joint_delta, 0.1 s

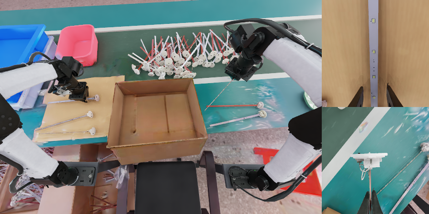R joints 15 124 116 -78 20 57, 436 -342 151, 16 -29 -94, -69 -72 10, 2. L joints 2 121 85 -56 -7 -93, 382 433 25, -3 13 -99, 100 9 -2, 32. Camera 96 1 613, 37 1 -93, 1 -100 -1

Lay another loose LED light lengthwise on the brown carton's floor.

R542461482503484435498 L500500499500500502499
